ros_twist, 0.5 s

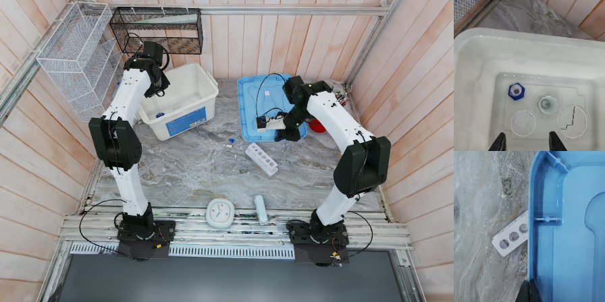R 294 -159 167, 0 31 -95, 100 7 2, 1. L 491 308 215, 52 26 -81, 59 -80 12, 36. Camera -193 0 880, 52 3 -86, 2 -100 -1

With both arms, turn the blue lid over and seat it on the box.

right_twist: {linear: {x: -0.054, y: -0.011, z: 0.040}, angular: {x: 0.00, y: 0.00, z: 0.08}}
right_gripper: {position: 0.000}
left_twist: {linear: {x: -0.022, y: -0.087, z: 0.025}, angular: {x: -0.49, y: -0.10, z: -0.37}}
left_gripper: {position: 0.043}
